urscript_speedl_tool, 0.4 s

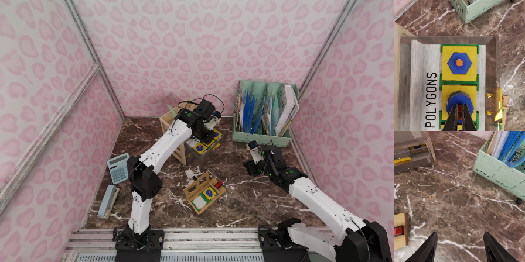R 252 734 418, -24 71 67, 91 -7 40, 63. L 45 651 498, 31 89 33, 73 -1 -68, 8. Camera 887, -1 77 64, 100 1 0

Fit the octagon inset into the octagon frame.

speedl(in_tool([0.000, 0.000, 0.000, 0.00, 0.00, 0.00]), a=5) # right
rq_move(85) # right
speedl(in_tool([-0.002, -0.004, 0.000, -0.03, -0.02, -0.01]), a=5) # left
rq_move(255) # left
